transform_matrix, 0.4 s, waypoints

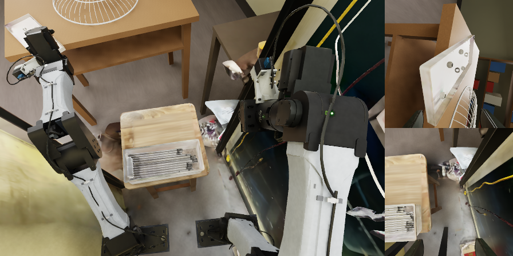R 273 -189 307, 49 2 -87, 2 -100 -1, 50. L 629 443 176, 68 61 -41, 30 27 91, 56. Camera 62 -5 732, 40 -8 -91, -9 -99 4
right matrix: 0.873 0.020 0.488 0.273 0.012 -1.000 0.020 -0.189 0.488 -0.012 -0.873 0.307; gripper: 0.050
left matrix: -0.670 0.304 0.677 0.629 0.742 0.268 0.614 0.443 0.005 0.914 -0.405 0.176; gripper: 0.056

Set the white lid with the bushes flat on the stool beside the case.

right matrix: 0.873 0.021 0.488 0.272 0.012 -1.000 0.021 -0.189 0.488 -0.012 -0.873 0.308; gripper: 0.049
left matrix: -0.668 0.310 0.677 0.656 0.744 0.269 0.611 0.470 0.008 0.912 -0.410 0.126
